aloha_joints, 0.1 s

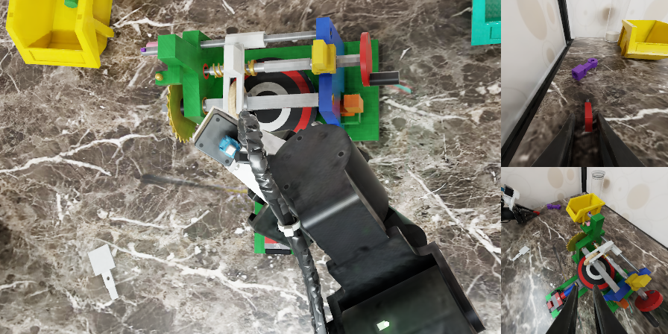R joints 30 89 62 -11 -21 -16, 351 -30 177, 46 68 -58, 83 -56 0, 22. L joints 42 112 19 66 36 17, 324 471 17, 93 6 -37, 6 -100 -1, 31. Camera 299 -189 692, 7 32 -95, 3 -95 -32
[0.727, 1.956, 0.323, 1.150, 0.621, 0.299, 0.33, 0.526, 1.548, 1.083, -0.197, -0.362, -0.272, 0.23]

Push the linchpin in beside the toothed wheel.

[0.722, 1.960, 0.324, 1.164, 0.619, 0.287, 0.33, 0.526, 1.548, 1.083, -0.197, -0.362, -0.272, 0.24]
